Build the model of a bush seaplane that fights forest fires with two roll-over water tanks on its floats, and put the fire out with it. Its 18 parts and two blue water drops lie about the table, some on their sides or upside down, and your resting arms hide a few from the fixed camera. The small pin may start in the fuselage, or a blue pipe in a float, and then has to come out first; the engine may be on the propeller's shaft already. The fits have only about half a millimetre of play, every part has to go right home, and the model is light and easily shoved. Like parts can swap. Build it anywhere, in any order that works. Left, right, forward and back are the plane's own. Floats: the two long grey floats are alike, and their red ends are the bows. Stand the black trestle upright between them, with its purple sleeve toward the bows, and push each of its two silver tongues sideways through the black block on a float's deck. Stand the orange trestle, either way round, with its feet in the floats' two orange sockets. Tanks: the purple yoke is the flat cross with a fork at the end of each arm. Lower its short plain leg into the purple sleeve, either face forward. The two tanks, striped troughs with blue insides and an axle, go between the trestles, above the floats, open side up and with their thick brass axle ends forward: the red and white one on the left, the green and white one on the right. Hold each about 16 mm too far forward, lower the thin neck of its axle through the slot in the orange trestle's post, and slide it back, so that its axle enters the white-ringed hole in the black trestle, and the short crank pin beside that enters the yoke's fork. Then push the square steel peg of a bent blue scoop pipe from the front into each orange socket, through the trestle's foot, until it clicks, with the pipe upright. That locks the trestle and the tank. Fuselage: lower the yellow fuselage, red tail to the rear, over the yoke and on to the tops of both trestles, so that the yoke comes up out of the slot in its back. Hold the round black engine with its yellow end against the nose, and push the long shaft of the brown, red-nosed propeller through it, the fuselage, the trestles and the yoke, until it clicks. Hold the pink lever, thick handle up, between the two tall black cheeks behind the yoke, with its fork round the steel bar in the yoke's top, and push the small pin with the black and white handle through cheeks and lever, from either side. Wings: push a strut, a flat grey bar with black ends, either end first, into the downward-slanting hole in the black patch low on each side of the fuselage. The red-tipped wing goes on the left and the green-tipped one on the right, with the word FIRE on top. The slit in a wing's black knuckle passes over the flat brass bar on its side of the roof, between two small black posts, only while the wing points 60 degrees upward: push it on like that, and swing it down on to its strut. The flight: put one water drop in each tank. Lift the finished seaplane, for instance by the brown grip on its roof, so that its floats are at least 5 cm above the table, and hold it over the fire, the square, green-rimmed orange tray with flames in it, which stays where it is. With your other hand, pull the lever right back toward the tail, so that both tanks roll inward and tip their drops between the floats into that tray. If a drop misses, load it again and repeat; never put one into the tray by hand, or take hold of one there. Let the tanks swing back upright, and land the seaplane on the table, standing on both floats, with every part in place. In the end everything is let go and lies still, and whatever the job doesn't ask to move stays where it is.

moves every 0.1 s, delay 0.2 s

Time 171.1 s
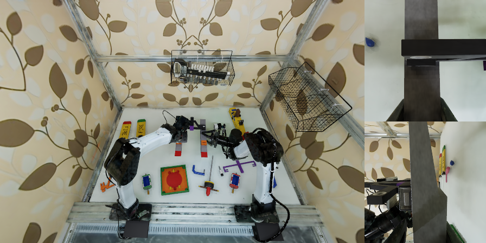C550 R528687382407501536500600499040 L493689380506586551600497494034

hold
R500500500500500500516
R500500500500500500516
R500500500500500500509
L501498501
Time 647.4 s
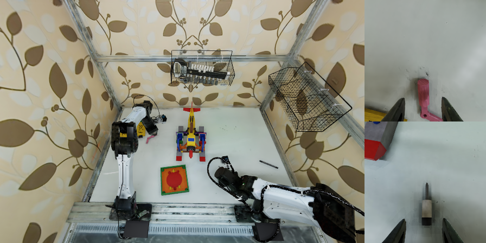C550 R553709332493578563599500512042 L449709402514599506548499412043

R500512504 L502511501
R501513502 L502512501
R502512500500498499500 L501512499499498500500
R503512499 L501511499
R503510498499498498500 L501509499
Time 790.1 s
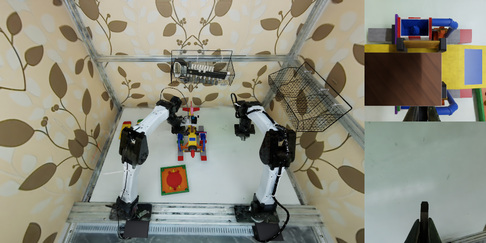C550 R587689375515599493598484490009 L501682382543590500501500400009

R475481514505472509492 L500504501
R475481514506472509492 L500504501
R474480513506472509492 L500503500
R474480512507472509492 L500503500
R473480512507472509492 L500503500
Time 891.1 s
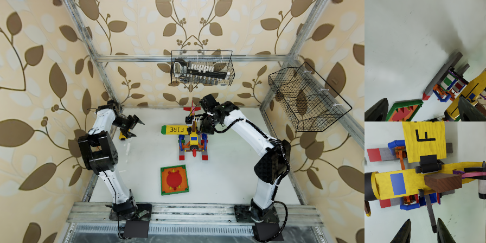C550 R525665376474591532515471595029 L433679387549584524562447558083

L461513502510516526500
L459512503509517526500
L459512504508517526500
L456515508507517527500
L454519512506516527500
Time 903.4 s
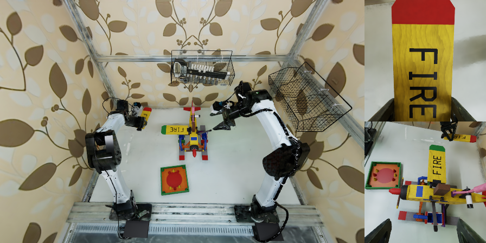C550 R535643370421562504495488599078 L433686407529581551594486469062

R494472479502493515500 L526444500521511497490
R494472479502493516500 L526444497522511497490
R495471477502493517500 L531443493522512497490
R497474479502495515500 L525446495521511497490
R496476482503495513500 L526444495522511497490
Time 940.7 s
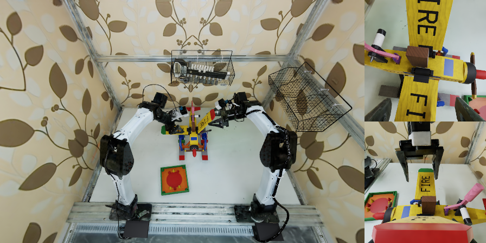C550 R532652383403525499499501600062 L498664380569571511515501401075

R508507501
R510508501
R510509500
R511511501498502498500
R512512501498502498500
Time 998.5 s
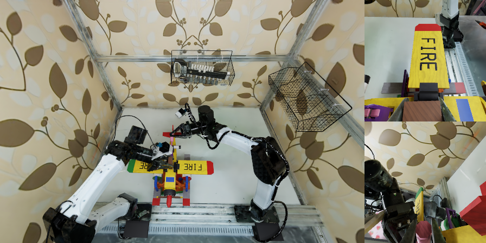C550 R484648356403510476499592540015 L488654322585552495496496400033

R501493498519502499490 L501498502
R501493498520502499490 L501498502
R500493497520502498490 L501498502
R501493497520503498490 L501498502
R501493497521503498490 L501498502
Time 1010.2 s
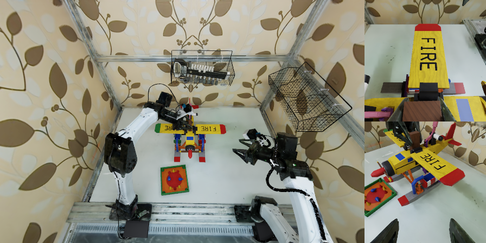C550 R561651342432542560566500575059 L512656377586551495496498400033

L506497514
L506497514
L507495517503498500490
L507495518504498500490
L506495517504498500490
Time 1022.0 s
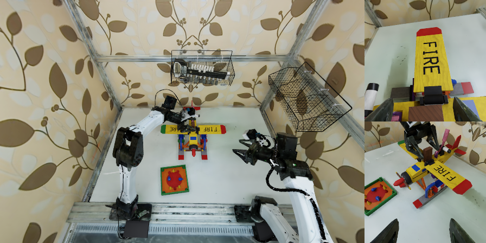C550 R561651342432543559566500575059 L517668386587550501494512401071

L496513495489497503500
L494511495488496503500
L492510495488496503500
L488506495488496504500
L486501494487497504500
L483496493487497504500
L480490495488497503500
L475485494488496502500
L472480493487497502500
L469476492488495502500
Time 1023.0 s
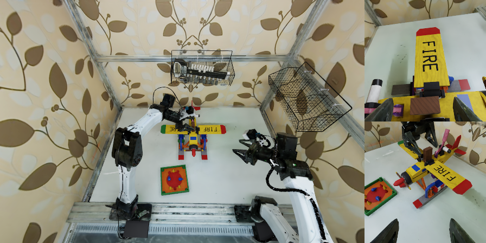C550 R561651342432543559566500575059 L514665386586551500494511401071

L467473492488494501500
L465479485488489501500
L465482481488485501500
L464491474488481500500
L464498474488477500500
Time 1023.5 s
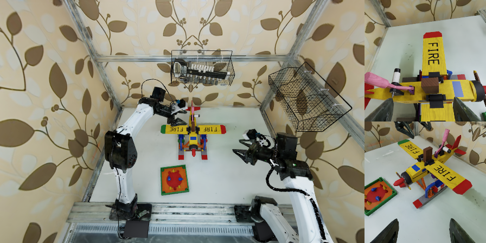C550 R561651342432543559566500575059 L503653386586551506499513401071

L464509475488474500500
L464513478489473499500
L474514489489478499500
L474517491489478497500
L473521489490477496500
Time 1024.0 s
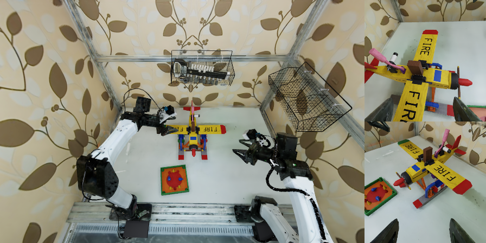C550 R561651342432543559566500575059 L490648371584549524520513403071

L475525488488479497500
L475522487490478495500
L476522489491478494500
L476528489489479494500
L478526492490481494500
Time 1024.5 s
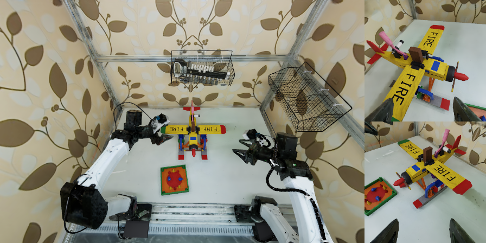C550 R561651342432543559566500575059 L481653362579545542541512409071

L481523496491483494500
L482525496490484494500
L485522497490486495500
L487520499490487495500
L489517502489489496500
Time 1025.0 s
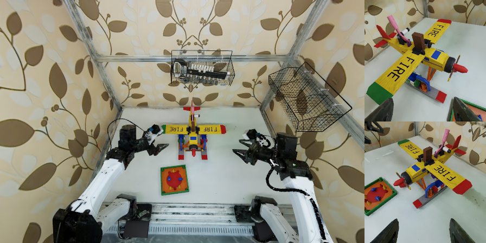C550 R561651342432543559566500575059 L475658356575541552553510416071

L490518502489490497500
L490518502489491497500
L490521500488491497500
L490522499488491497500
L491522499488492497500
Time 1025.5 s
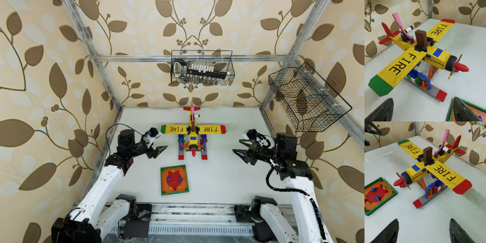C550 R561651342432543559566500575059 L474659354574539556557510418071

L492520500489492497500
L492517503489493497500
L493515504489493498500
L493514504489493498500
L494515504489494498500
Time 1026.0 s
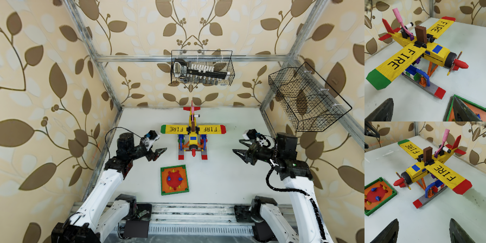C550 R561651342432543559566500575059 L473662353573538557558509419071

L494515504489494498500
L494514503489494498500
L494515503489494498500
L494515503489494498500
L494515503489494498500
L494514504489494498500
L494515503489494498500
L495514503489494498500
L496514502490495498500
L496514502490495498500
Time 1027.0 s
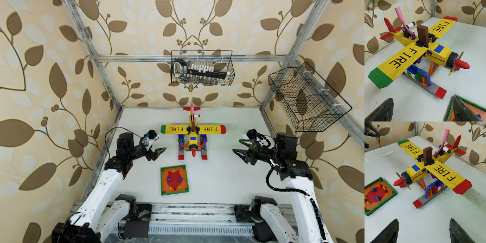C550 R561651342432543559566500575059 L472662353572539558560508420071

L496514502490496498500
L496514502491496498500
L496514502491496499500
L497513502491496499500
L497513502491496499500
L497513502491496498500
L497512501491496498500
L497512501491496498500
L497513501491496499500
L497512501491496499500
L497513502491496499500
L498512501491497498500
L498512501491497498500
L498512501491497498500
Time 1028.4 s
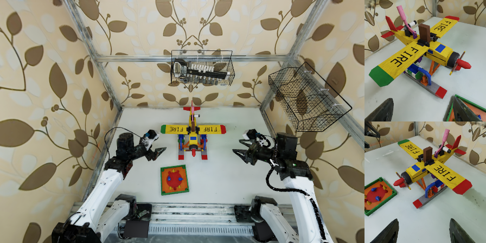C550 R561651342432543559566500575059 L472662353571539558561507421071

L498512501491497498500
L498512501491497498500
L498511501492497499500
L498508500494498499500
L498506500496498500500
L498504500
L498504500
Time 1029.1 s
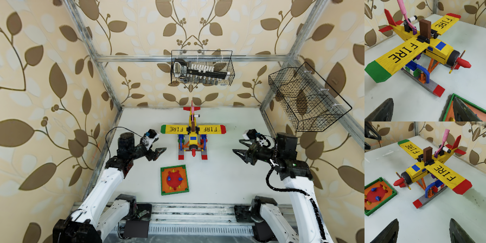C550 R561651342432543559566500575059 L472664354571541557562502421071

L498504500
L498503500
L498503500
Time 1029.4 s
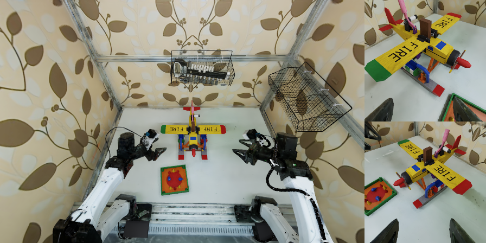C550 R561651342432543559566500575059 L472664354571542557562501422071

done
